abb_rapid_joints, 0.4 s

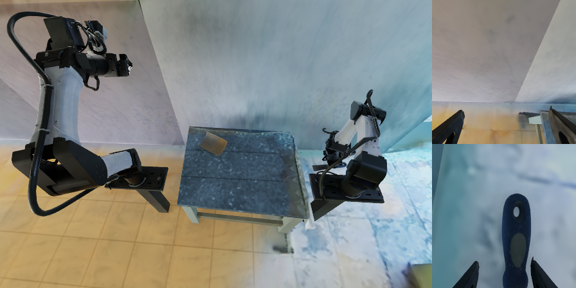R joints -21 184 89 19 23 56, 328 -574 28, 7 -43 -90, -98 -18 1, 56. L joints 17 52 64 -48 14 9, 275 424 707, 83 0 -55, 1 -100 1, 92. Camera -289 24 1077, 57 9 -82, 8 -100 -5
T_ROB_R: MoveAbsJ [-21.0,184.4,88.9,18.7,22.6,55.6], vmax, fine, tool0;
T_ROB_R: g_MoveTo 55.7;
T_ROB_L: MoveAbsJ [17.2,51.7,64.4,-47.8,14.3,9.5], vmax, fine, tool0;
T_ROB_L: g_MoveTo 91.8;

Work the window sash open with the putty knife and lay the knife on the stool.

T_ROB_R: MoveAbsJ [-21.5,186.4,89.9,18.6,21.5,55.9], vmax, fine, tool0;
T_ROB_R: g_MoveTo 54.5;
